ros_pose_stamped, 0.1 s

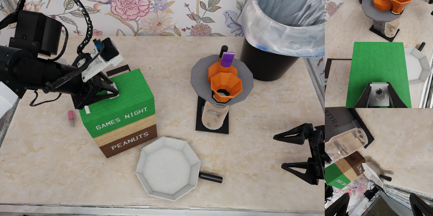R 217 -302 121, 28 73 -62, -61 -37 -70, 92. L 315 139 266, 30 -62 -72, -90 -44 0, 24. Camera 3 -1 710, 51 3 -86, 3 -100 -2
right_pose: {position: {x: 0.2172, y: -0.3021, z: 0.1214}, orientation: {x: -0.827, y: 0.357, z: 0.021, w: 0.435}}
right_gripper: {position: 0.0923}
left_pose: {position: {x: 0.3149, y: 0.1386, z: 0.2662}, orientation: {x: 0.786, y: -0.493, z: 0.315, w: 0.199}}
left_gripper: {position: 0.0240}

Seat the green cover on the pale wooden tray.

right_pose: {position: {x: 0.2172, y: -0.3020, z: 0.1214}, orientation: {x: -0.826, y: 0.357, z: 0.022, w: 0.435}}
right_gripper: {position: 0.0931}
left_pose: {position: {x: 0.3159, y: 0.1379, z: 0.2596}, orientation: {x: 0.784, y: -0.494, z: 0.316, w: 0.202}}
left_gripper: {position: 0.0128}
